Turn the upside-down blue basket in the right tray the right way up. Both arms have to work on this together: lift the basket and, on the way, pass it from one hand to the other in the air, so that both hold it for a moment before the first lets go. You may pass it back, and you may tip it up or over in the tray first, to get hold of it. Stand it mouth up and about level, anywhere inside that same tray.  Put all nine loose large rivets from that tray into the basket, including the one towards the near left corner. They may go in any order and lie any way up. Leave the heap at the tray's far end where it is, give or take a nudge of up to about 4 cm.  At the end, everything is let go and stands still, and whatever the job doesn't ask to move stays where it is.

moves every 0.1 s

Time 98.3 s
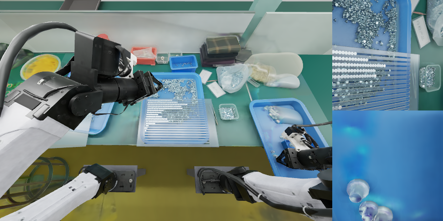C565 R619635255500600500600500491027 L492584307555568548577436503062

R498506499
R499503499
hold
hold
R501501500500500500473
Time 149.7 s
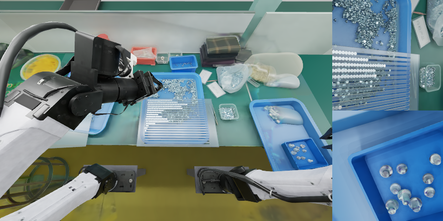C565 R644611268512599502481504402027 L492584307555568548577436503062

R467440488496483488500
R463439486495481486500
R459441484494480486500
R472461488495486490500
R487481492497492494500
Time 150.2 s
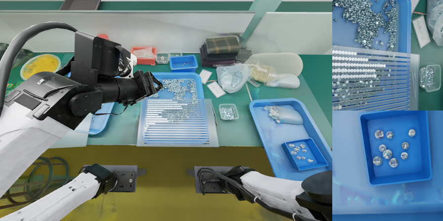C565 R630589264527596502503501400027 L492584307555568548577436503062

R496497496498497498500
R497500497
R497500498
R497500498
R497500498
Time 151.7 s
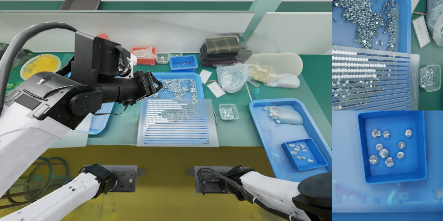C565 R630589263528596501505500400027 L492584307555568548577436503062

hold
hold
hold
hold
hold
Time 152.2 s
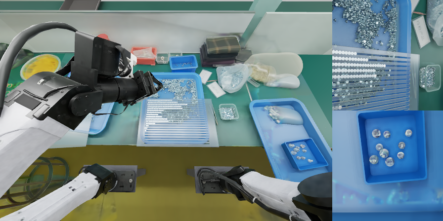C565 R630589263528596501505500400027 L492584307555568548577436503062

hold
hold
hold
hold
hold
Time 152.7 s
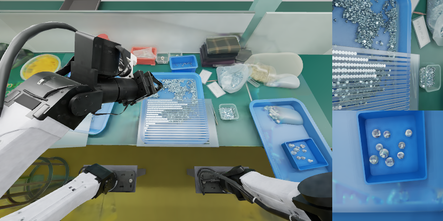C565 R630589263528596501505500400027 L492584307555568548577436503062

done
